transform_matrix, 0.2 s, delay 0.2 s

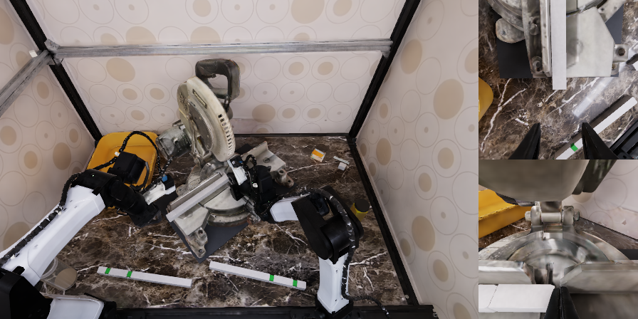R 439 -33 112, 72 61 -33, 65 -76 0, 0. L 262 190 171, 20 -24 -95, -77 -64 0, 44. Camera -129 -65 882, 64 0 -77, -1 -100 -1
right matrix: 0.251 0.649 0.718 0.439 0.215 -0.760 0.613 -0.033 0.944 0.001 -0.330 0.112; gripper: 0.000
left matrix: 0.604 -0.772 0.197 0.262 -0.735 -0.635 -0.237 0.190 0.308 -0.002 -0.951 0.171; gripper: 0.044

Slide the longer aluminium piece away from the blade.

right matrix: 0.265 0.638 0.723 0.421 0.210 -0.770 0.603 -0.018 0.941 -0.008 -0.338 0.107
left matrix: 0.604 -0.772 0.197 0.261 -0.735 -0.636 -0.236 0.190 0.308 -0.002 -0.951 0.171
